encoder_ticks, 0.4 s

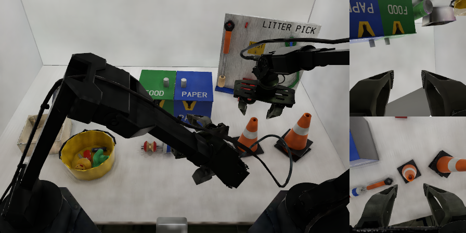R joints 14 -11 42 -11 46 37, 301 -234 165, 24 -7 -97, -27 -96 0, 57. L joints -84 32 15 67 98 46, 234 -18 203, 86 49 -16, -47 87 15, 43. Camera -257 -6 697, 72 1 -70, 1 -100 0
2207,1927,2528,1926,2568,2473,57,1096,2411,2220,2806,3166,2571,43

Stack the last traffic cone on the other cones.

2196,1987,2545,1911,2492,2485,58,1096,2411,2220,2806,3166,2571,44
